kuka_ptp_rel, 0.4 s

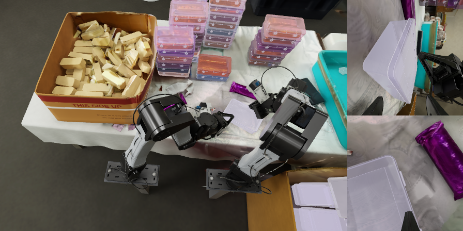R joints -31 94 54 -39 -33 -69, 311 -281 58, 43 38 -82, 66 -75 0, 0. L joints -58 115 31 67 0 -90, 240 -180 51, 52 -81 -28, 15 -23 96, 51. Camera -164 32 839, 46 2 -89, 7 -100 1

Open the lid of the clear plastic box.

R: PTP_REL {A1 -0.27, A2 0.59, A3 -0.27, A4 -0.48, A5 0.95, A6 -0.47}
L: PTP_REL {A1 0.01, A2 0.45, A3 0.63, A4 -0.13, A5 0.01, A6 0.00}
L: GRIP(50.1)
